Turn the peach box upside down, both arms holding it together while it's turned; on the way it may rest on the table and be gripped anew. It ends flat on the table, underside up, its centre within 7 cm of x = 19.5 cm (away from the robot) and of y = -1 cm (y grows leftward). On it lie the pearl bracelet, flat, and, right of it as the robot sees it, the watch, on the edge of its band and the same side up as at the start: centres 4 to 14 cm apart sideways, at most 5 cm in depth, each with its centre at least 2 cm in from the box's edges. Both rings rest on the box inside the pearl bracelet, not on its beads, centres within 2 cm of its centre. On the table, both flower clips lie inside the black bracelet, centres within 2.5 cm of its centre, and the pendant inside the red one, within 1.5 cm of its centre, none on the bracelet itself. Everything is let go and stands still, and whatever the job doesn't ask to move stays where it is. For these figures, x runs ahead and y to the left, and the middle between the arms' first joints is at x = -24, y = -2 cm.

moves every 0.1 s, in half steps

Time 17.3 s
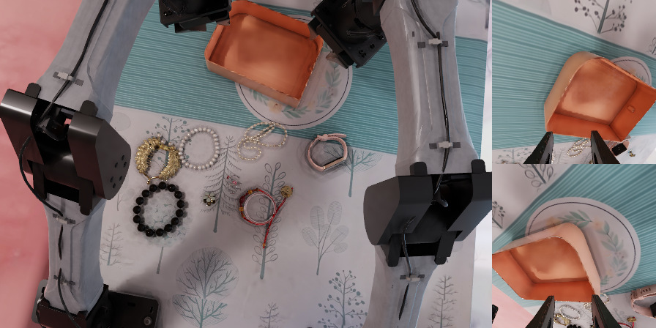C582 R532665320472596510567526430037 L490667331529596502595471509037

R508508499512446452494 L488504520536572542494
R510512501508450455500 L490508519532568540495
R510516501505456459495 L492510519525558537495
R510520501501462464500 L492516517519552534500
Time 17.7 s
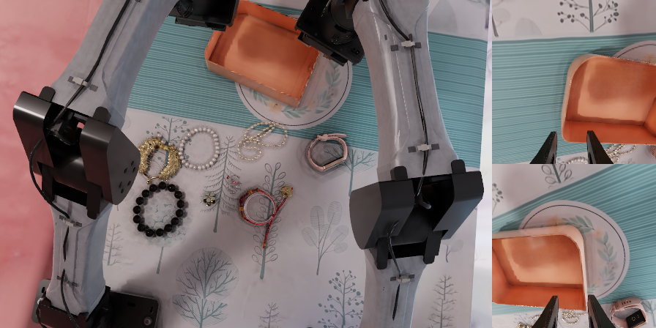C582 R530665320489599510586514452029 L489668332513599509595490472029

R512522498498474472500 L494514513514536526500
R512522498497484480500 L495514511509524519500
R512520498496490484500 L495516509504514514500
R510520499496494488500 L499516508503510510500
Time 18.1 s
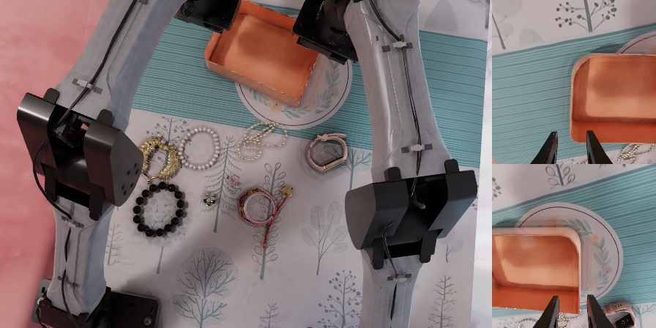C582 R531666320494599510590509458029 L489668333508599512593497462029

R508520499496494488500 L501516508503508508500
R506520499497494490500 L501516506501506508500
R504518497497496492500 L501516504501506506500
R502514498497498494500 L502512502
